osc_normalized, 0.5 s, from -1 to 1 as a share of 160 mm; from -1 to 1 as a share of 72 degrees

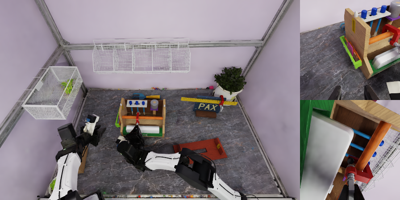R 364 146 111, 99 -6 -13, 14 38 92, 5. L 332 328 167, 78 -42 -47, -48 -88 -1, 29. Camera -60 60 872, 64 1 -77, 0 -100 -2

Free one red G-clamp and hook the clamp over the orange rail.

[0.002, -0.002, 0.005, 0.002, -0.001, 0.000, 1.00, 0.000, 0.000, 0.000, 0.000, 0.000, 0.000, 0.35]
